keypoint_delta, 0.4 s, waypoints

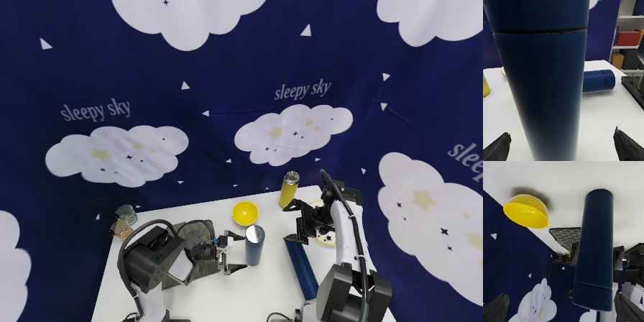R 154 649 332, -68 71 17, -9 15 -98, 92. L 4 757 279, 100 7 4, 4 2 -100, 92. Camera 865, 0 72 70, 100 0 0

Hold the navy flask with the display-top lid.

R500500500500500500500500500 L524501508504498509494503509
